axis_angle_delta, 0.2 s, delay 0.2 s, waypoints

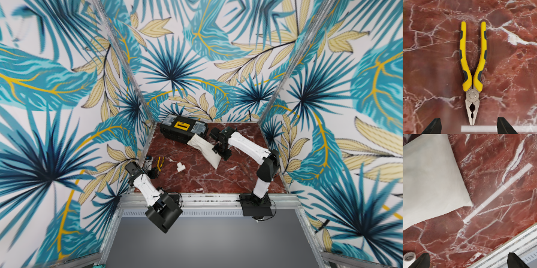R 247 -81 179, -1 -1 -100, -71 -70 2, 74. L 175 399 98, 55 0 -83, 2 -100 1, 52. Camera -120 59 891, 62 0 -78, 0 -100 0

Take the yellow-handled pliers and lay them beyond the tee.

right rotation: -0.44 0.21 0.87 0.6; gripper: 7.4
left position: -0.1 -0.2 0.2; rotation: -0.45 0.53 -0.72 1.4; gripper: 5.2
